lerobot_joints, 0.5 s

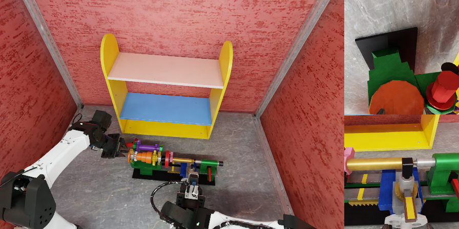R joints 73 73 35 -23 64 59, 217 -119 148, 92 -8 -38, -8 -100 1, 34. L joints -10 94 77 -57 24 -97, 336 177 162, 18 -44 -88, 97 -7 23, 35. Camera -60 -33 882, 66 0 -75, 4 -100 3
{"right_j1.pos": 72.7, "right_j2.pos": 73.2, "right_j3.pos": 34.7, "right_j4.pos": -23.5, "right_j5.pos": 64.3, "right_j6.pos": 59.2, "right_grip.pos": 37, "left_j1.pos": -9.8, "left_j2.pos": 93.5, "left_j3.pos": 76.6, "left_j4.pos": -56.7, "left_j5.pos": 23.6, "left_j6.pos": -96.5, "left_grip.pos": 37}

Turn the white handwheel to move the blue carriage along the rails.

{"right_j1.pos": 73.5, "right_j2.pos": 72.6, "right_j3.pos": 34.4, "right_j4.pos": -24.1, "right_j5.pos": 64.6, "right_j6.pos": 61.1, "right_grip.pos": 37, "left_j1.pos": -9.1, "left_j2.pos": 93.0, "left_j3.pos": 77.7, "left_j4.pos": -58.0, "left_j5.pos": 23.7, "left_j6.pos": -95.8, "left_grip.pos": 38}
